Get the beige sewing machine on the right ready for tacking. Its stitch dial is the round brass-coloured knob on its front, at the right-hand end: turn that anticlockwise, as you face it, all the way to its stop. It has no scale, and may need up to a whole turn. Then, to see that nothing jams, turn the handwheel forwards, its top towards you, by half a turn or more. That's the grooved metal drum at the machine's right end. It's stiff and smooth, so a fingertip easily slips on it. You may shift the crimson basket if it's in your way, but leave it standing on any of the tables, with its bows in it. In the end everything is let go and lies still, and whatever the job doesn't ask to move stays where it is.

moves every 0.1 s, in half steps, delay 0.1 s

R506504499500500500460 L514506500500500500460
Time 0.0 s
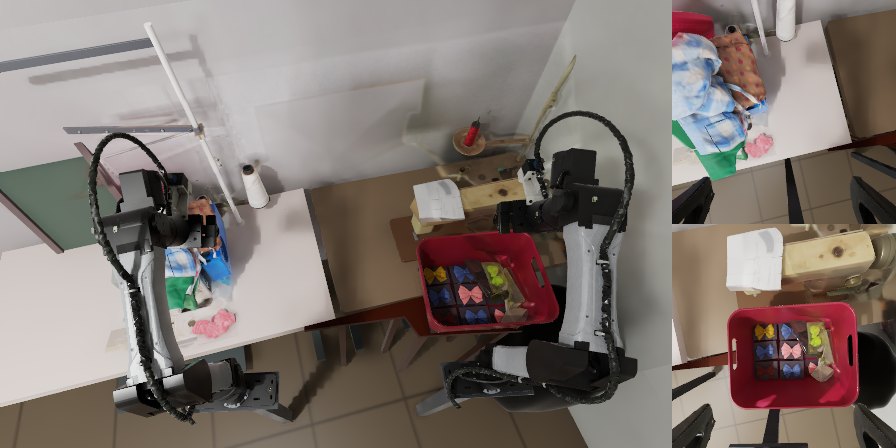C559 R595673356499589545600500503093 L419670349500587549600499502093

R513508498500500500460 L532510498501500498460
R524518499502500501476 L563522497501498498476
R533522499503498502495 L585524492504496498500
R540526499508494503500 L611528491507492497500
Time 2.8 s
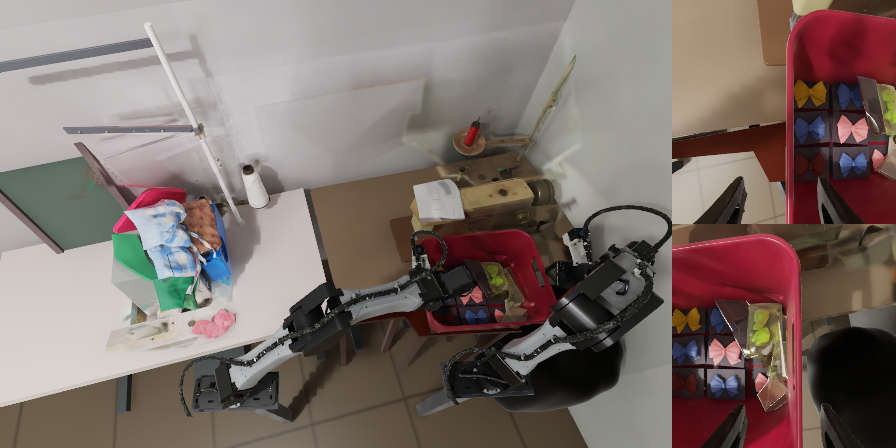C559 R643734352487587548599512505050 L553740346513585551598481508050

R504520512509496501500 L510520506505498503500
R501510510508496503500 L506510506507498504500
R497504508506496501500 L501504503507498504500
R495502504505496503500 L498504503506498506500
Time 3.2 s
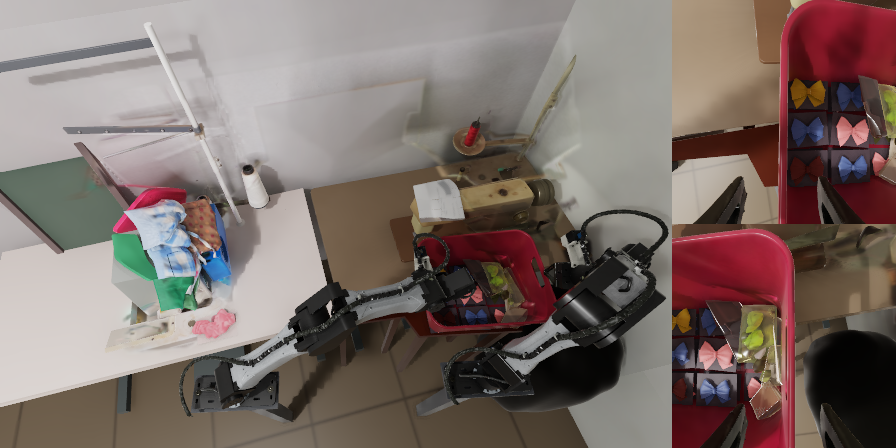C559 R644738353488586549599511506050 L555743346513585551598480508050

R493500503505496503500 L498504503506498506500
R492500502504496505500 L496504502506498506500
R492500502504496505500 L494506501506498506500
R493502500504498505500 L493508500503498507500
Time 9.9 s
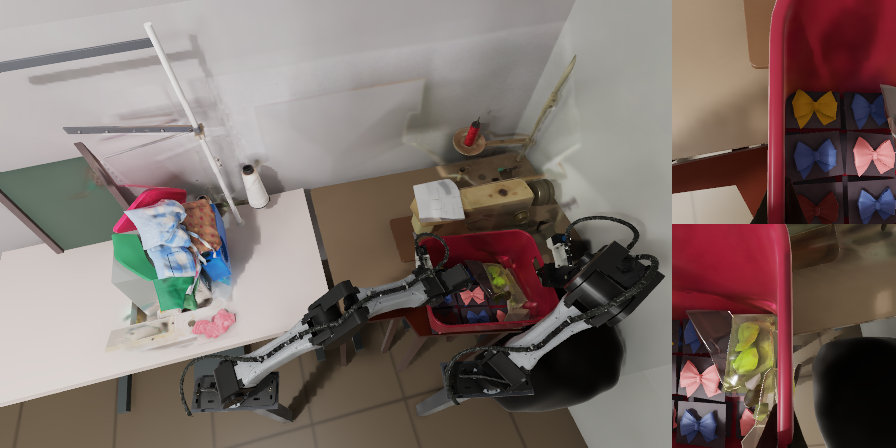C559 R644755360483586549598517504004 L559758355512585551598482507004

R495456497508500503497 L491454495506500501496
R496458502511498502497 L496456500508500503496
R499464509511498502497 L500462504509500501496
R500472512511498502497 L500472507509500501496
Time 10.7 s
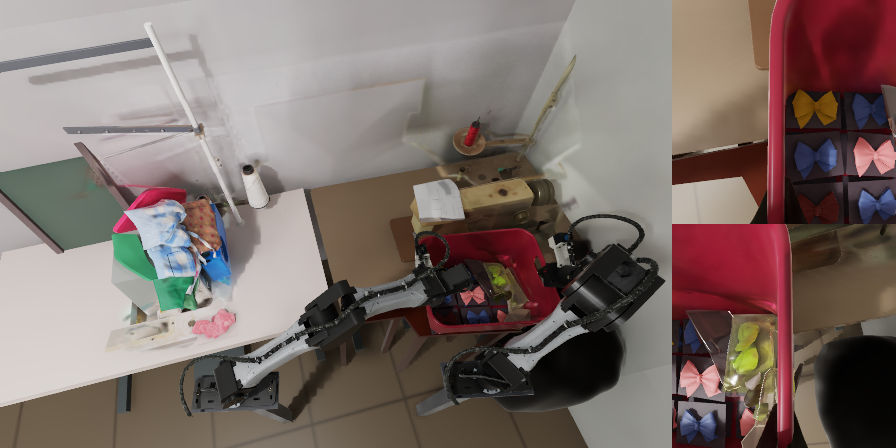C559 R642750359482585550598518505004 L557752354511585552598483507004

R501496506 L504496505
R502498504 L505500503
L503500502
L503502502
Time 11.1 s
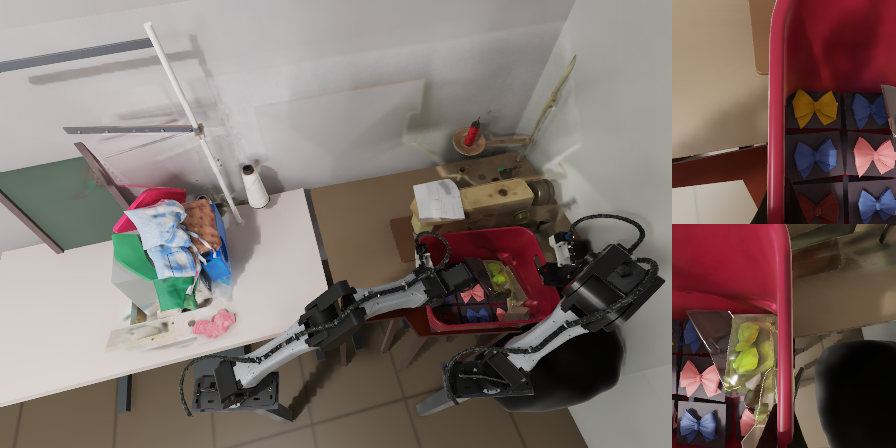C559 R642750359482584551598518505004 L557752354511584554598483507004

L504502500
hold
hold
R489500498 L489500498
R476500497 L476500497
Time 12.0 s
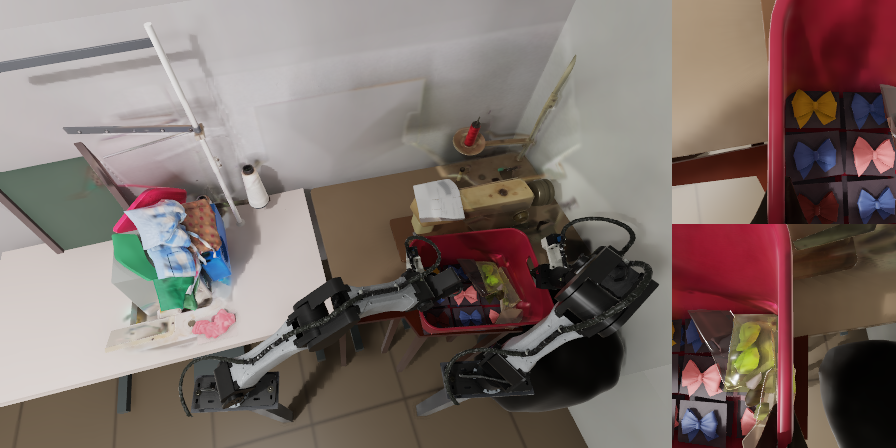C559 R634749357481584552598518507004 L549751352511583554598482507004

R427506493 L424506498
R427508493497504498496 L423508499
R424510490497506498497 L421510498
R427512488495506497496 L424510498
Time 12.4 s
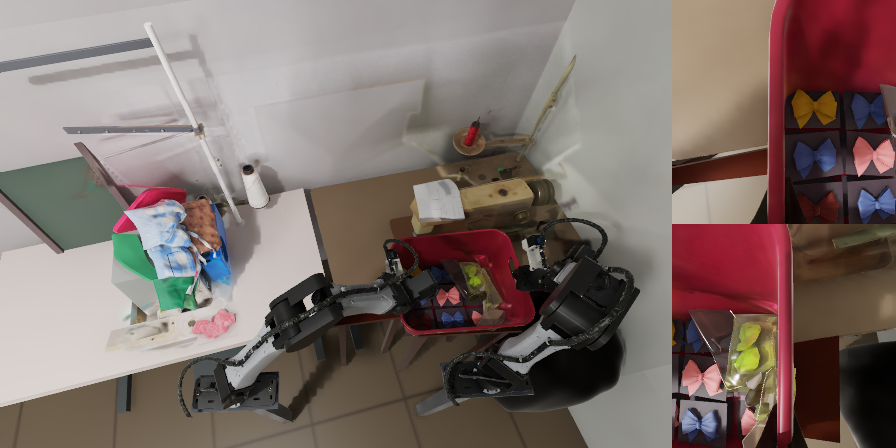C559 R618747356480583552598518508004 L534750350511583555598481508004

R426514487495506497496 L421508498
R425514489495506497496 L421510498
R426516490495506497496 L423510499
R427514493497506498496 L420508500
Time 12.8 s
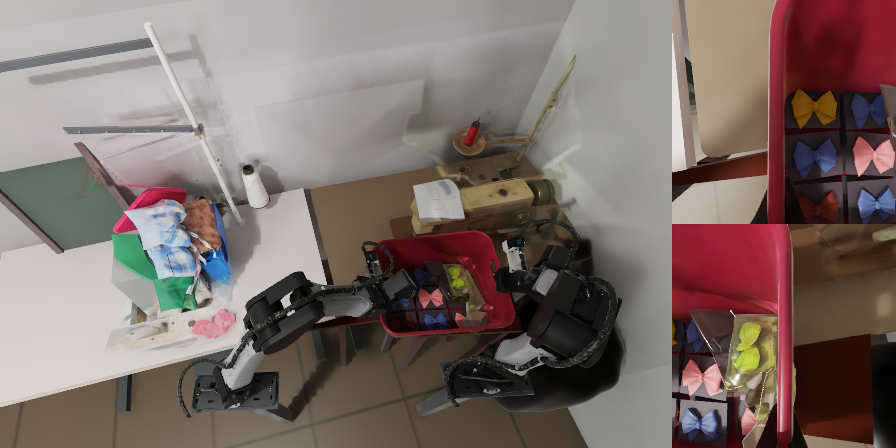C559 R606747355480583552598518508004 L522750348511583555598481508004

R424514493498506496496 L419508502
R429514494498506496496 L423506502
R430514499498506496496 L421504505
R430512504499506494496 L422504508498500499496
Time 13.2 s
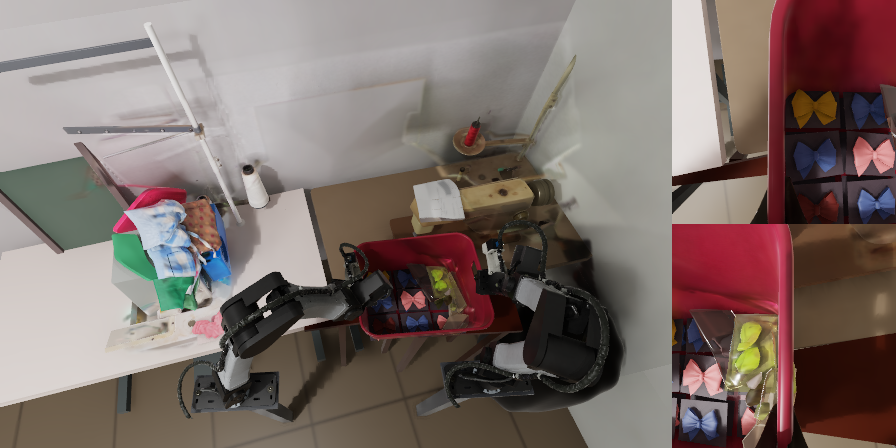C559 R593747354480584551598519508004 L508750347511583554598482508004

R431512505499506494496 L424504509
R432512507500506493496 L423502511
R432510512501506494496 L422502515
R436510517503506492496 L424502516502500501496
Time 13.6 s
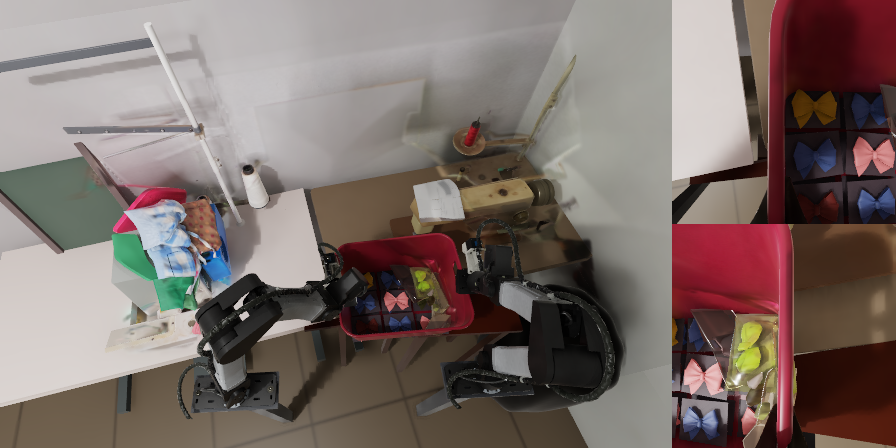C559 R577748354479585549598519509004 L493751347511584552598482509004

R436510524503504492496 L425502519
R435510533504502490496 L421502524503498502496
R438508539505502491496 L425500526503496502496
R440504548508502491496 L427496535506496501496
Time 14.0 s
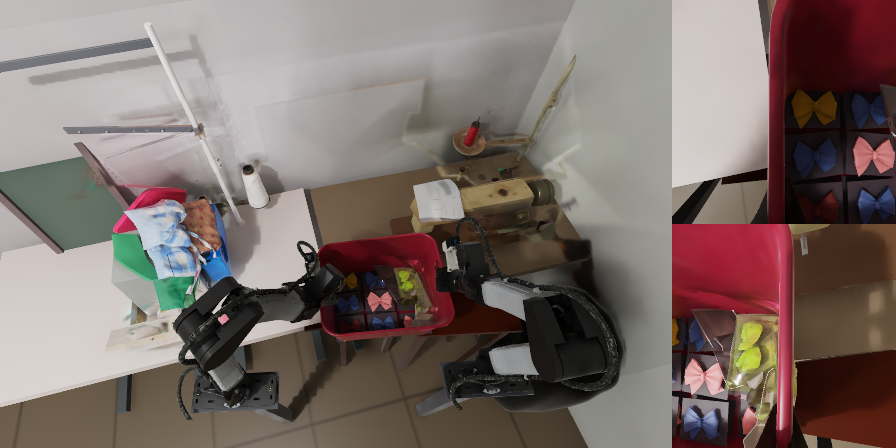C559 R565748356478585547598520510004 L480751348510585551598482511004

R440504555508502491496 L425494541506496501496
R444504557508500491496 L430496541506496501496
R447506563509500489496 L435496549506494501496
R451508571509500489496 L439496554506494501496
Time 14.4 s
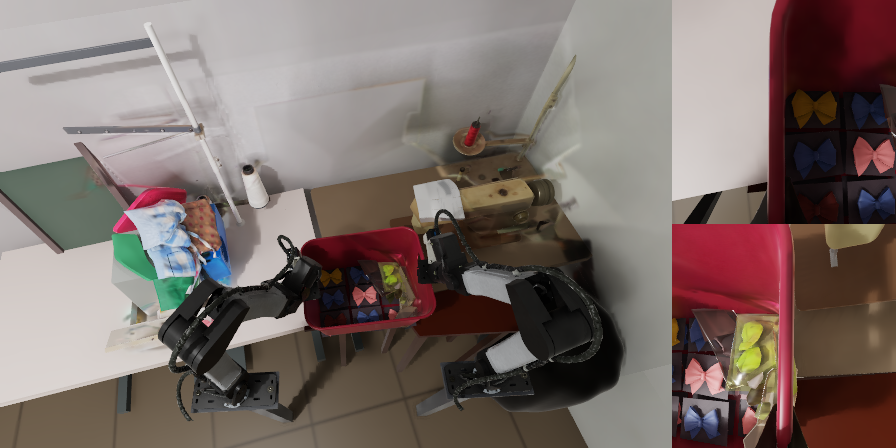C559 R553748363476585546597520512004 L469751352509585551597482513004

R456508571509500489496 L443496554506496501496
R463510578509500489496 L449498563506496501496
R471512581509502489496 L459500571506496501496
R486514569507504488496 L473502563506498501496
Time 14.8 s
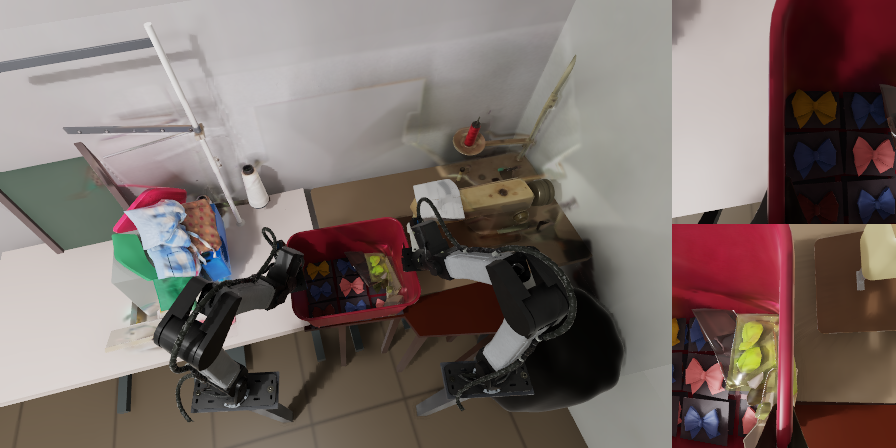C559 R544748373474585545597520516004 L460751359507585552597482517004

R492516566509504489496 L481504566506500501496
R499518563509506489496 L486506564506500501496
R502520562509506489496 L489506564506500501496
R505522557509504489496 L494508560509500501496
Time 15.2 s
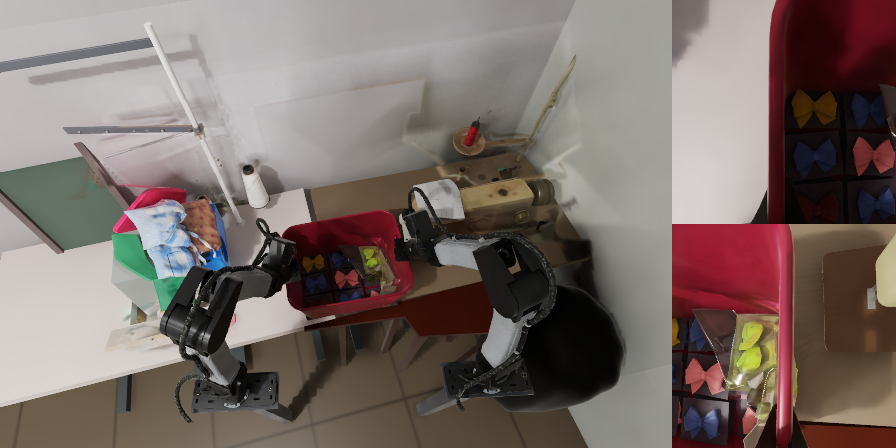C559 R541750379474586544596520517004 L457752365507586551597482518004

R508522552512504488496 L497508554509500501496
R511522547512506488496 L499510551509500501496
R512520541511506490496 L499506547509502501496
R514520539514506490496 L500506542511500502496
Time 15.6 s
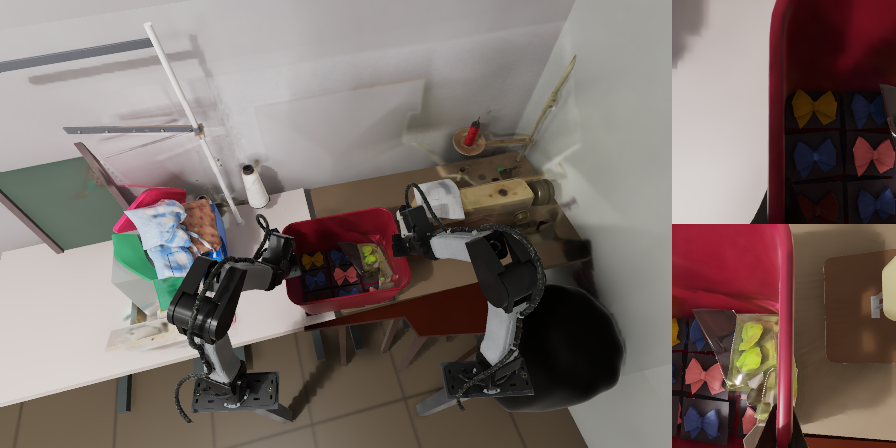C559 R540752383474586543597520517004 L457755368507587550597482518004

R513520536514506490496 L501506540511500502496
R513524536514506490496 L501510540511500502496
R512524533514506490496 L500508538511500502496
R512522533515504491496 L500506538513500501496
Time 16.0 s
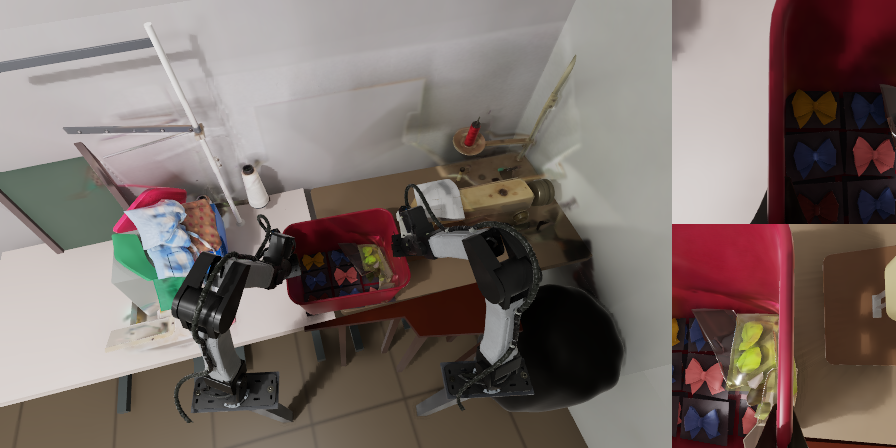C559 R540754384475587543597520516004 L457757369507587549597482518004

R513520529514504490496 L499506532511500502496
R512518526514504490496 L500504531511500502496
R513516525511506490496 L500502526509500501496
R512516522511506490496 L500502526509500501496
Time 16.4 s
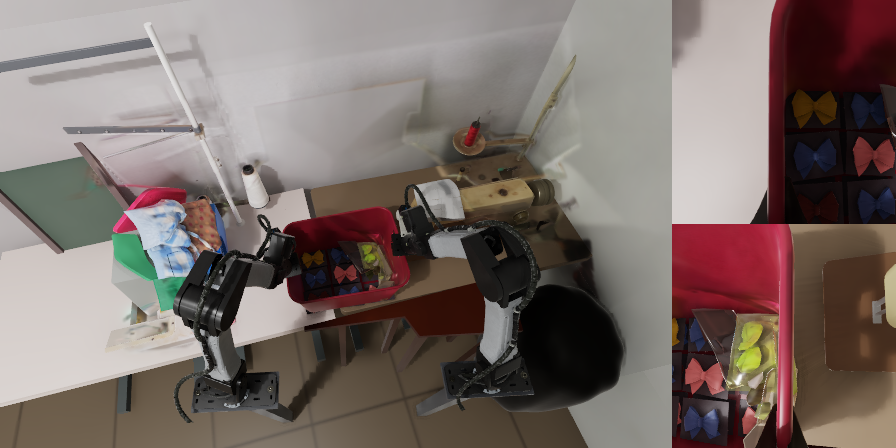C559 R540755385474586545596520517004 L457758370507586551597482518004

R512516522511506490496 L500502526509500501496
R512516522511504490496 L500502526509500501496
R512514519509504489496 L501502522506500501496
R515512514506504490496 L501500517
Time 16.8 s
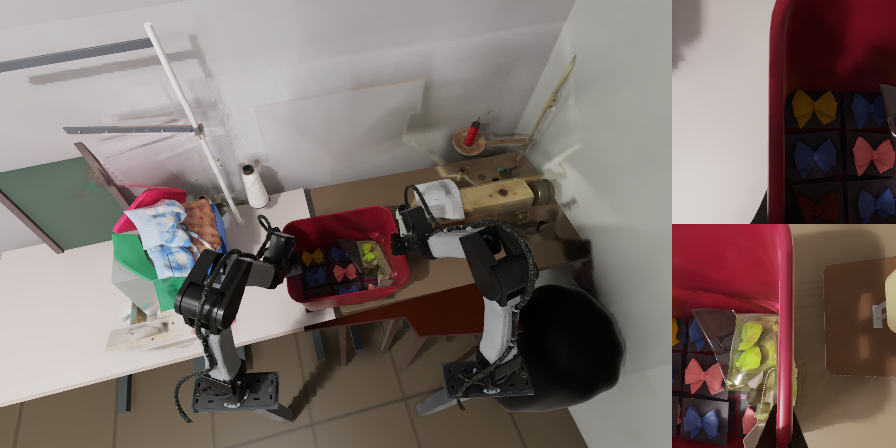C559 R540755386474585546596520517004 L456758372506585553597482518004

R515510509505504489496 L502500513
R516510505504504490496 L503498507
R512508500503502492496
R512508500500502493496
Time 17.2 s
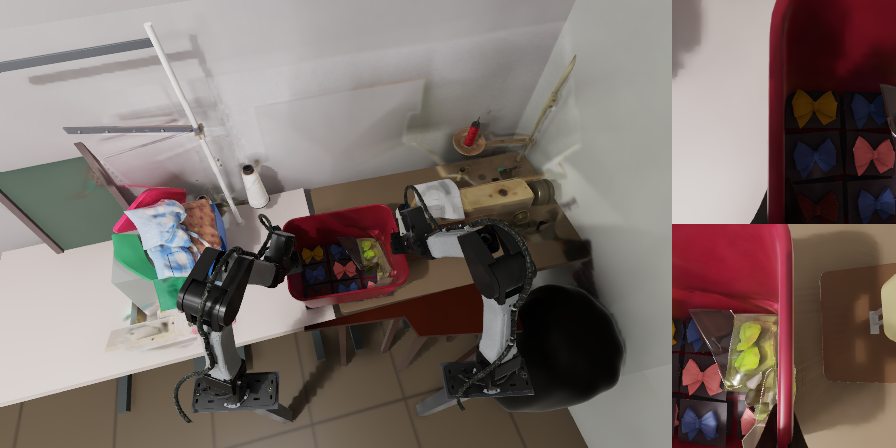C559 R540756388475584548597519517004 L456758374506584554597483517004

R513506498500502493496
R513506498500502493496
R511506497500502493496
R511506497500502493496
R509506496500502493496
